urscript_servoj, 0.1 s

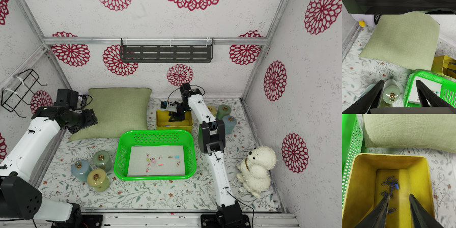R joints 14 151 144 -68 -34 -73, 518 -79 88, 10 58 -81, 99 0 12, 40. L joints -2 84 80 -55 0 -26, 361 292 233, 54 -2 -84, 33 -91 24, 69. Camera -143 -77 861, 67 0 -75, 0 -100 1
servoj([0.2482, 2.6307, 2.5091, -1.1798, -0.5909, -1.2794]) # right
rq_move(145) # right
servoj([-0.0387, 1.4591, 1.3977, -0.9591, -0.0031, -0.4519]) # left
rq_move(65) # left

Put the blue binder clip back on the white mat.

servoj([0.2563, 2.6707, 2.5248, -1.2018, -0.5838, -1.2616]) # right
rq_move(148) # right
rq_move(63) # left
